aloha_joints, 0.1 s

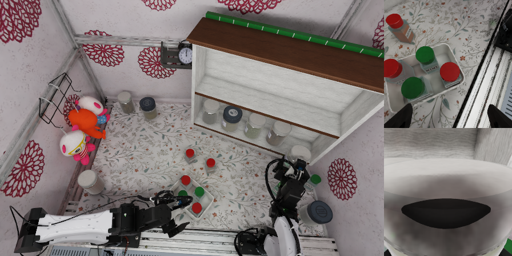R joints -18 49 12 30 8 1, 294 -422 193, 90 -43 -11, -43 -90 1, 80. L joints -79 54 36 -27 -12 -12, 86 35 150, 35 -64 -68, -89 -47 -1, 92. Camera -91 -3 982, 57 2 -82, 5 -100 1
[-1.371, 0.936, 0.630, -0.470, -0.209, -0.214, 0.99, -0.306, 0.862, 0.209, 0.516, 0.140, 0.016, 0.85]

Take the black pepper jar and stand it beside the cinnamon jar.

[-1.379, 0.969, 0.607, -0.404, -0.244, -0.243, 1.00, -0.319, 0.913, 0.247, 0.557, 0.160, 0.017, 0.70]
